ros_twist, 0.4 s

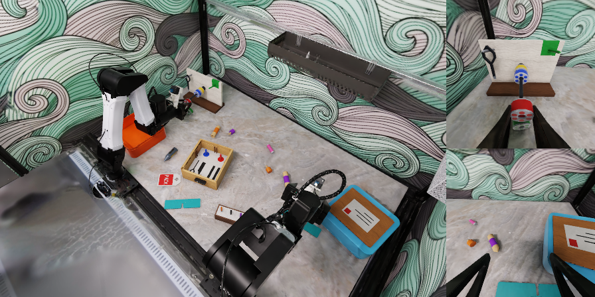R 381 -288 114, 91 13 -39, 13 -99 -4, 95. L 433 383 75, 97 14 -18, 15 -99 1, 34. Camera -96 -360 821, 46 44 -77, 69 -72 0

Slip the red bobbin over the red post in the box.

right_twist: {linear: {x: 0.000, y: 0.000, z: 0.000}, angular: {x: 0.00, y: 0.00, z: 0.00}}
right_gripper: {position: 0.095}
left_twist: {linear: {x: -0.038, y: -0.044, z: 0.047}, angular: {x: -0.07, y: 0.33, z: 0.06}}
left_gripper: {position: 0.028}
